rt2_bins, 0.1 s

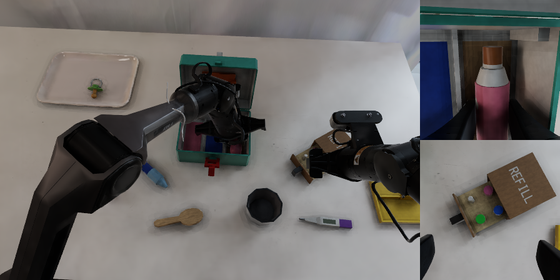R 291 -240 126, 43 2 -90, 4 -100 0, 96. L 393 -39 27, 9 -26 -96, -2 -96 26, 29. Camera 6 10 693, 50 2 -87, 5 -100 1

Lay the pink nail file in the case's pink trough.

0 128 128 128 128 128 128 9 127 128 139 128 128 128 255
